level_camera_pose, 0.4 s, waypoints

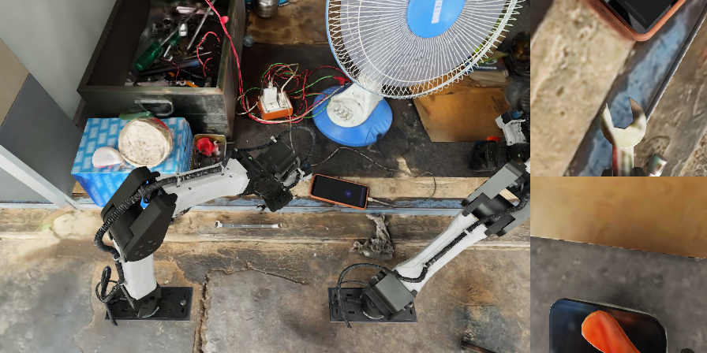R 642 792 513, -9 82 57, 99 2 13, 68. L 32 802 380, 35 92 17, 47 -2 -88, 11. Camera 855, -2 87 49, 100 2 0
R660698378491582557599502513068 L508700345535592517547498412011

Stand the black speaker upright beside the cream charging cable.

R659698379490582556599503514046 L538709333554584499498500400000
